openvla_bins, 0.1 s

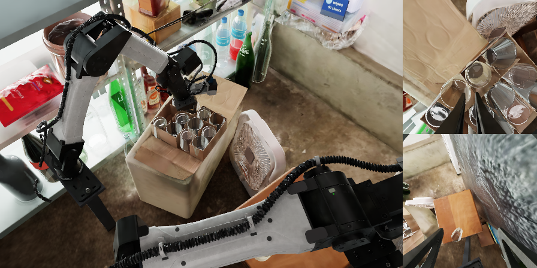R 272 163 555, 51 31 80, 33 79 -52, 94. L -30 -87 1116, 34 48 81, 22 79 -56, 17. Camera 960, 0 -56 -83

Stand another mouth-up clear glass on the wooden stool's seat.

128 128 128 128 128 128 255 128 129 130 129 128 127 48
